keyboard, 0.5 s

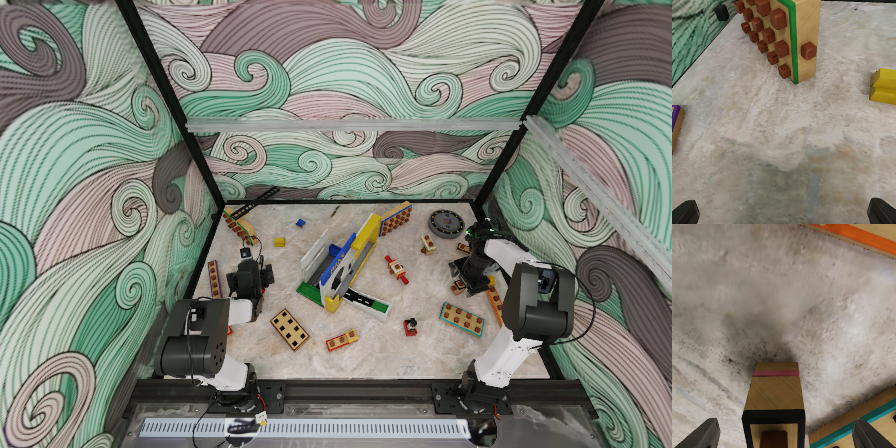R 414 824 428, 0 100 -2, 32 -2 -95, 76. L -305 816 484, -31 52 80, 95 9 31, 95. Camera 876, -1 76 65, 100 1 0

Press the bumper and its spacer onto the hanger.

R> d1 f11 x1
